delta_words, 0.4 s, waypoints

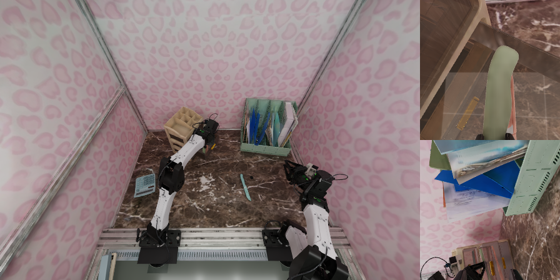R 384 684 391, -26 25 93, 6 97 -25, 33. L -48 744 613, -11 79 60, 99 13 1, 17. Camera 898, -2 77 63, 100 2 0

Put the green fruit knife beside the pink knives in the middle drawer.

R right 0 tipaway 0 open 1 L down 19 away 9 tipnear 5 cw 1 tipright 1 close 17
